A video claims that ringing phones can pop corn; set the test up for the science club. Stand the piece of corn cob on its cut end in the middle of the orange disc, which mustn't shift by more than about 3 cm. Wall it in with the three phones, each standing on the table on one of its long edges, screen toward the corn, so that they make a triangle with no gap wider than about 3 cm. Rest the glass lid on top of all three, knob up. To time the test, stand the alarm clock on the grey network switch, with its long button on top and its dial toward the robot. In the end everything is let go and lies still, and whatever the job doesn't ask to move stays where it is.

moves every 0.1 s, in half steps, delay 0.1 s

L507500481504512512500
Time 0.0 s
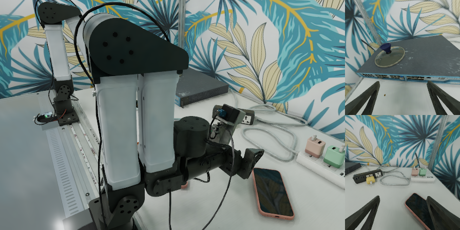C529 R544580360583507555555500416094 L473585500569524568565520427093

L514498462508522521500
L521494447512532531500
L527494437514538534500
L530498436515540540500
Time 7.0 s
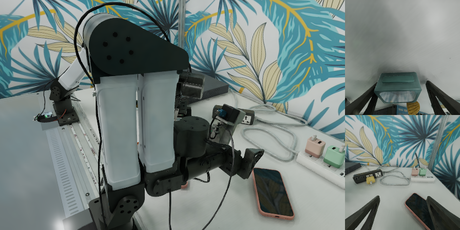C529 R544580360583507555555500416094 L499609420501599516400500507089

L509498496
L509496496
L509496496
L508496495
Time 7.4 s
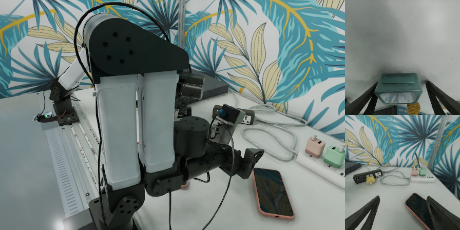C529 R544580360583507555555500416094 L499609420501599516400500507089

L507496497
L504496498
L503496499
hold
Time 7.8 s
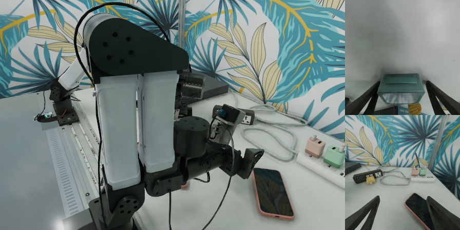C529 R544580360583507555555500416094 L500609420503599515400502507089

hold
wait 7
L500496500498500499460
L500496500498500499460
L500498500498500499460
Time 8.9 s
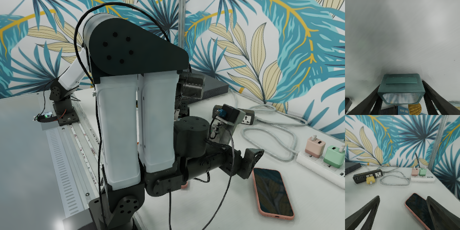C529 R544580360583507555555500416094 L500609420503599515400502507061

L500498500500500500460
L500498500500500500460
L500498500500500500460
L500466500
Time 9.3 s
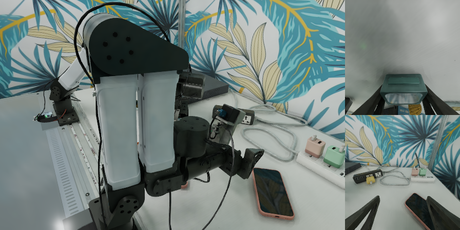C529 R544580360583507555555500416094 L500609420503599515400502507061

L499438502
L502416508495494492490
L503408518491486485490
L499424532485476479490
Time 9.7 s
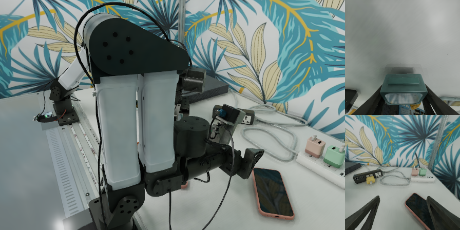C529 R544580360583507555555500416094 L501601419506599514400505506061

L503448542481468474490
L513470548478462467490
L528482543475460464490
L536480536474460458490
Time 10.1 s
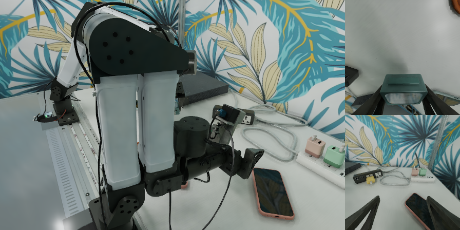C529 R544580360583507555555500416094 L498595428514599509402515490061

L542472531472460454490
L546468533471460452490
L548464532472460450490
L550464533472460450490
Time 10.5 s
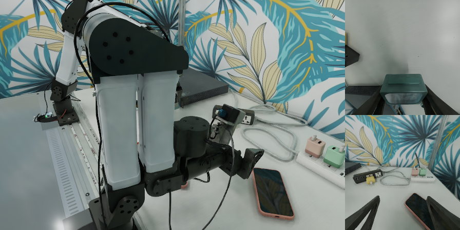C529 R544580360583507555555500416094 L499594434529596503409529470061

L549462535472460450490
L551460536470460449490
L551458539470458449490
L551454539471460447490
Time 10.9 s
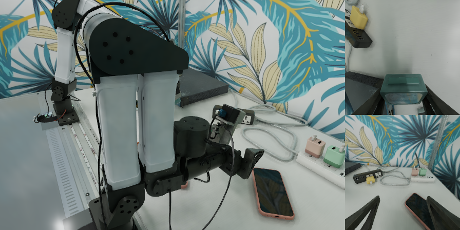C529 R544580360583507555555500416094 L500593440543590501421539452061

L553452540473460445490
L552450541473460445490
L554446543473460445490
L553444544473460445490
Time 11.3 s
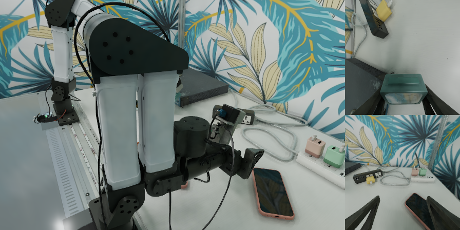C529 R544580360583507555555500416094 L502592447560580503442546432061

L550442545474460444490
L549440547474460444490
L547436550475460442490
L547434553476458440490
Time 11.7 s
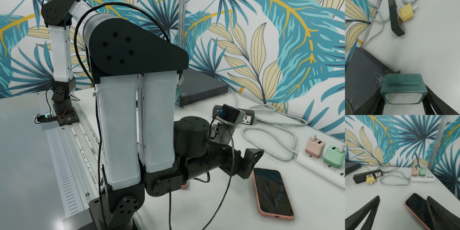C529 R544580360583507555555500416094 L504591453571570507463545419061

L547430557476456440490
L545428561477456439490
L544426562478454440490
L538430564478454440490
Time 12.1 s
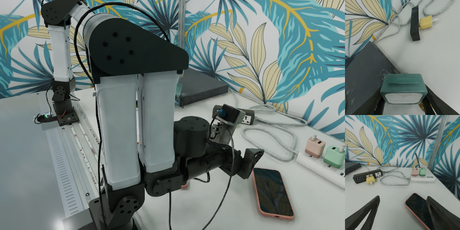C529 R544580360583507555555500416094 L506588459581557514488540409061

L536432564477454441490
L532440567476454443490
L531448568477454446490
L526456568477454446490
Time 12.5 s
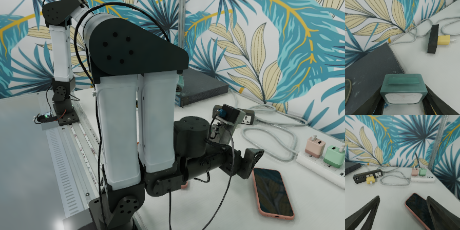C529 R544580360583507555555500416094 L509582466587541526513531406061

L522456567479454447490
L519454568477454446490
L518450570477454446490
L515464568479456447490
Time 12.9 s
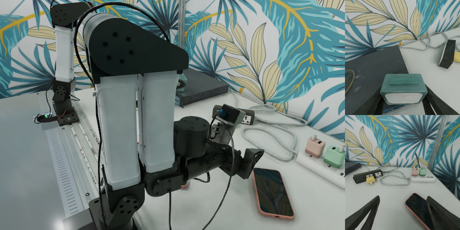C529 R544580360583507555555500416094 L511581473587530539535517408061

L514476565481458451490
L512496550487468459490
L510504537492476467490
L510500530496484472490
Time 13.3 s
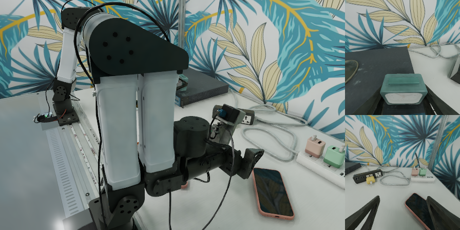C529 R544580360583507555555500416094 L512586478584524549549506413061

L509496524497488475490
L506494520500490477490
L505496519501492479490
L505496519500492481490
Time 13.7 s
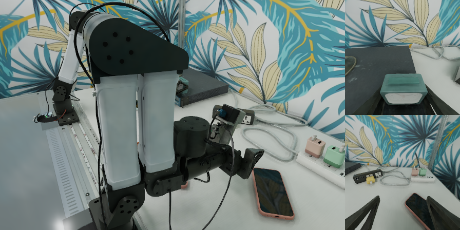C529 R544580360583507555555500416094 L513589479584521551551503414061

L503498518501492484490
L501498517501492484490
L501502517501492487490
L500508519500492488490
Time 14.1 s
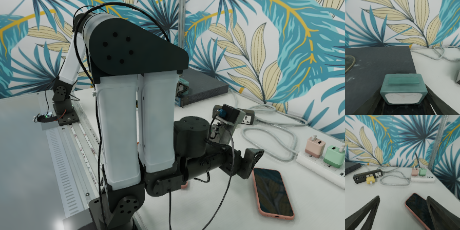C529 R544580360583507555555500416094 L513590479584518551552502414061

L498508518499494490490
L499506516500494493490
L498506515499494494490
L498508515500494496490
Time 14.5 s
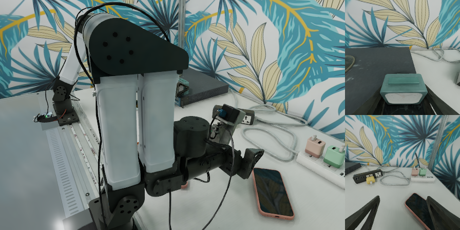C529 R544580360583507555555500416094 L513590479584517551552501415061

L498506515500494496490
L498506515500494496490
L498506515499494497490
L497506512
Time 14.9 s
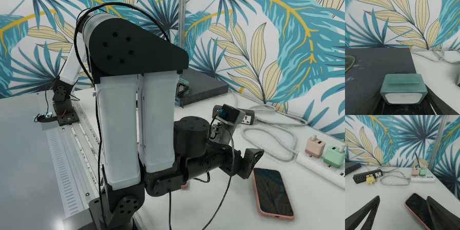C529 R544580360583507555555500416094 L513590480584515552553500415061

L498506511
L499506506
L501506503
L500506500
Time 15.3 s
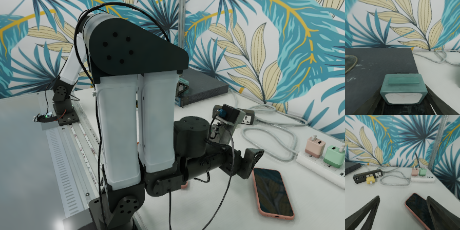C529 R544580360583507555555500416094 L513590481583514554554499416061

L500506500
L501506498
L499506497
L499506497
L499506497
L499506497
L499506497
L499506497
L499506497499502502533
L498506499499502502533
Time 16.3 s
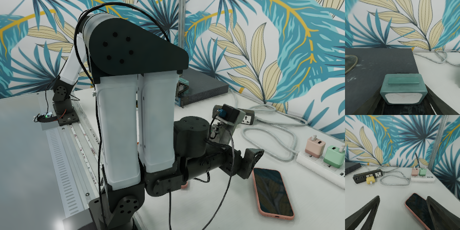C529 R544580360583507555555500416094 L513590482583514554555499416065

L500504500500502500528
L501488498
L503480499502500492500
L503480499502500492500
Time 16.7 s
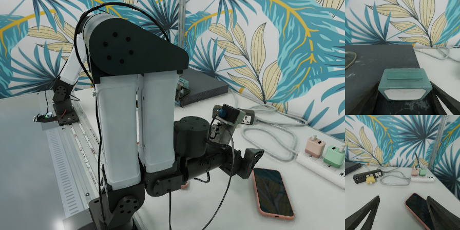C529 R544580360583507555555500416094 L513593482582518554555501416093

L503480499502500492500
L491464492501500494500
L477450484
L468436476
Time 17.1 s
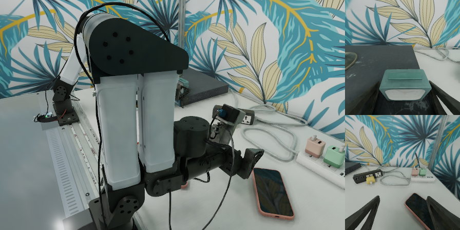C529 R544580360583507555555500416094 L511592481582518554555500416093

L468420476501500494500
L466424467502502497500
L460440466501504503500
L461478453496514514491
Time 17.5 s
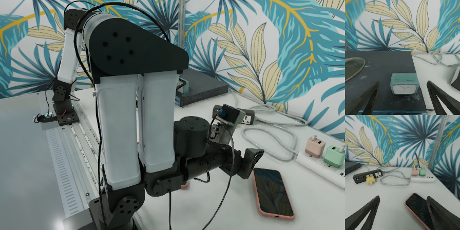C529 R544580360583507555555500416094 L506580477584514553554499416093

L467508440494524525491
L472538431492534532486
L476554421490540536491
L477554423489542533487
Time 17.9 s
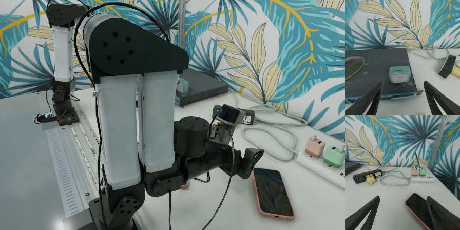C529 R544580360583507555555500416094 L501581470587524543544502410076

L480546426489540529491
L482536435491534525495
L488522450494524517500
L490516456496522514491
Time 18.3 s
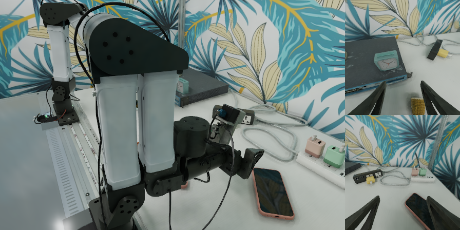C529 R544580360583507555555500416094 L498588462589537528530502405068

L488514462497520512491
L489510465495518511495
L489506465496518510500
L490504466498518508500
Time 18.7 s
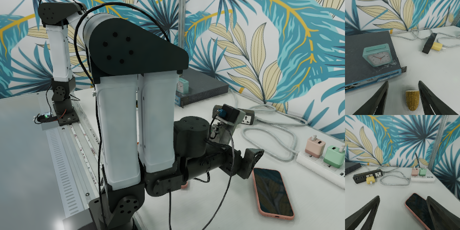C529 R544580360583507555555500416094 L497591459588542522524500403059

L489504468499518509500
L489504468499516509500
L492502471500514507500
L494498475500512504500
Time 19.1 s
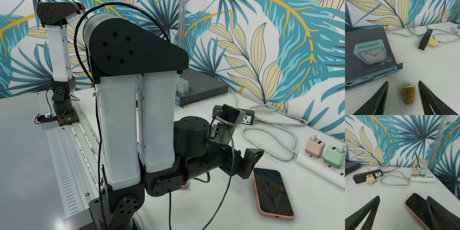C529 R544580360583507555555500416094 L496592457588545517519500402059

L494494482501510503500
L495492485502508501500
L497492486502506501500
L496490488502506501500
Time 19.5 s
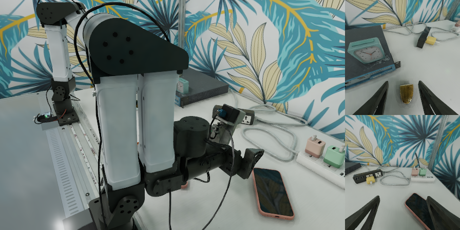C529 R544580360583507555555500416094 L496593456587546515517500401059

L497492489
L498496492
L499500494
L499502497
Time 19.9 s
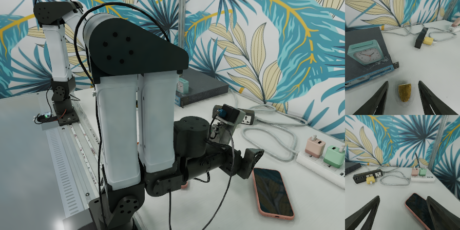C529 R544580360583507555555500416094 L496592454588546513515500401059

hold
hold
hold
L498514496501506498500
L495530492501514498500
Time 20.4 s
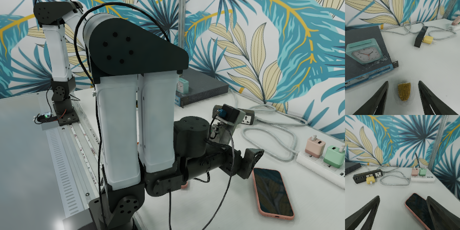C529 R544580360583507555555500416094 L495592454587547513514500401059

L495544492501512498500
L500550496498508499500
L505532503
L507520507500500493500
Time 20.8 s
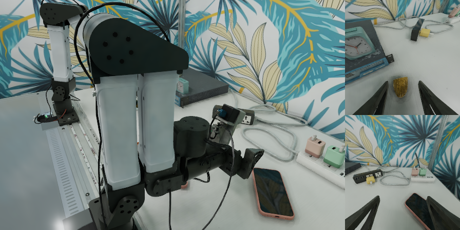C529 R544580360583507555555500416094 L494600451587550507508500400059

L508516510500500493500
L505524510
L504522509
L504518509
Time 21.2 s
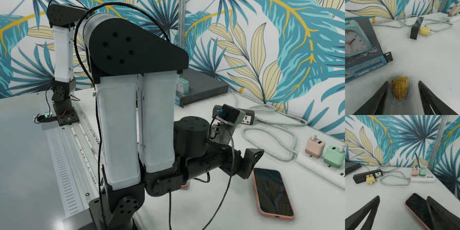C529 R544580360583507555555500416094 L494602451587548506507500400059

L504516509
L502522508
L501526510
L501524510
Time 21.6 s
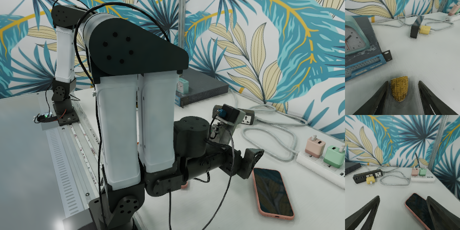C529 R544580360583507555555500416094 L494604451588547506507500400059

L501516510
L501510510
L501506510
L501508510
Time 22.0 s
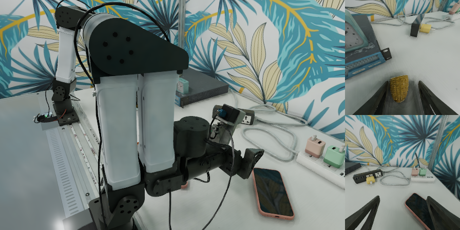C529 R544580360583507555555500416094 L495605451588547506507500400059

L498510511
L498512511
L499510509
L500506504
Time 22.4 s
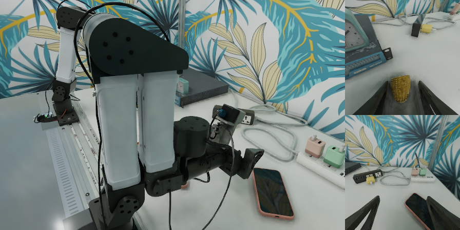C529 R544580360583507555555500416094 L495606452588547507507500400059

hold
hold
hold
hold
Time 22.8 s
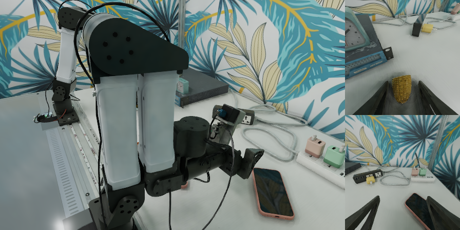C529 R544580360583507555555500416094 L495606453588546507508500400059

hold
L500502500500500500495
L500502500500500500495
L500502500500500500490
L500500500500500500490
